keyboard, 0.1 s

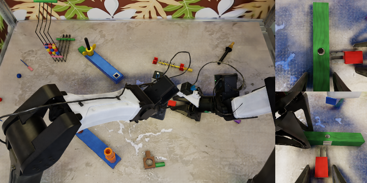R 127 707 331, -84 48 25, 28 0 96, 37. L 48 704 319, 18 90 41, 95 -6 -30, 44. Camera 720, -1 88 48, 100 1 0

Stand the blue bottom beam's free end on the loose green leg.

R> d2 r2 s1 L> a11 r8 w3
